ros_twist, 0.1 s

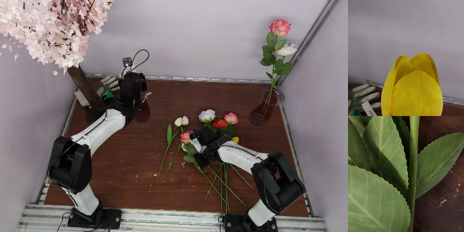R 266 -124 23, 18 13 -97, 58 -82 0, 3. L 525 195 297, 96 21 -20, 22 -98 4, 3. Camera -91 4 959, 53 1 -85, 4 -100 1

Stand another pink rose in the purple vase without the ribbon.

right_twist: {linear: {x: 0.023, y: -0.030, z: 0.114}, angular: {x: 0.12, y: -0.21, z: -0.05}}
right_gripper: {position: 0.000}
left_twist: {linear: {x: 0.000, y: 0.000, z: 0.000}, angular: {x: 0.00, y: 0.00, z: 0.00}}
left_gripper: {position: 0.029}
